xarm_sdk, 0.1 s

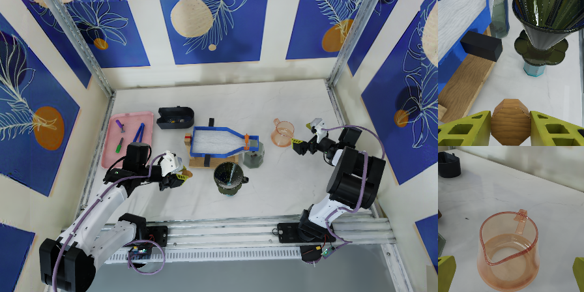R 362 -330 117, 72 64 -27, 67 -74 2, 92. L 183 125 155, 22 -81 -54, -97 -26 0, 28. Camera -177 -33 935, 52 4 -86, -1 -100 -5
right.set_servo_cartesian([362.3, -329.5, 116.9, 175.0, -74.2, 46.8])
right.set_gripper_position(845)
left.set_servo_cartesian([183.2, 125.5, 155.3, -179.7, -57.0, -75.3])
left.set_gripper_position(252)

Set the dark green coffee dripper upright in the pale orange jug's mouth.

right.set_servo_cartesian([306.9, -298.4, 163.7, 179.7, -68.7, 47.6])
right.set_gripper_position(850)
left.set_servo_cartesian([183.2, 125.3, 155.4, -179.6, -57.1, -75.5])
left.set_gripper_position(148)
